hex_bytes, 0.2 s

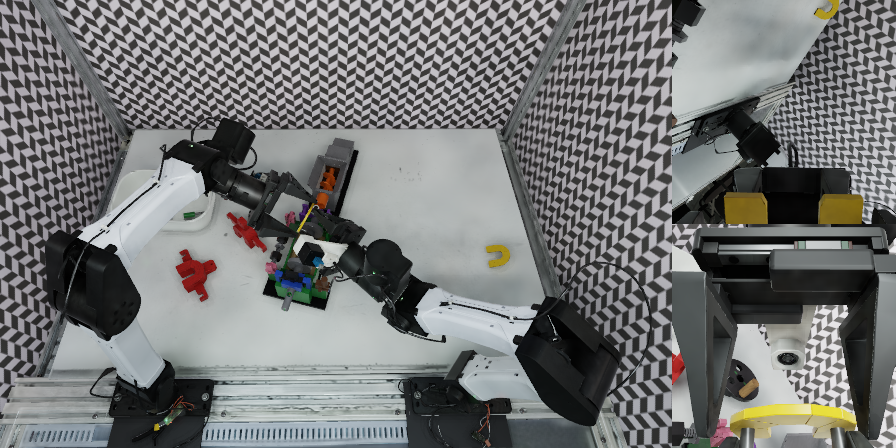R -38 646 392, -71 3 71, 48 -71 51, 45. L -62 646 412, 86 48 -17, 50 -70 51, 75. Camera 880, 1 85 52, 100 -1 0

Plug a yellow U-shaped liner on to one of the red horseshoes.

800800800800800800FFF80080080080080080047A
